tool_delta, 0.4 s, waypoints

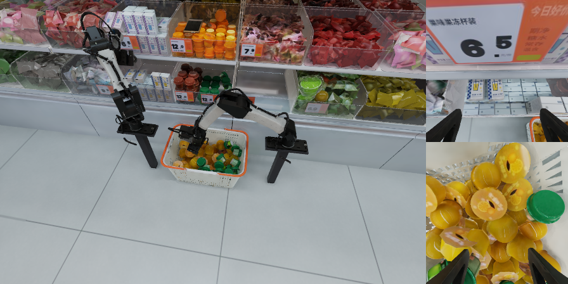R -113 982 743, -13 95 27, 42 -19 89, 73. L -437 512 945, 14 55 82, 99 -1 -17, 94. Camera 1198, -1 78 63, 100 1 0

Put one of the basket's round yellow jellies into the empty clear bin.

R513485506505505501501 L500500500500500500500
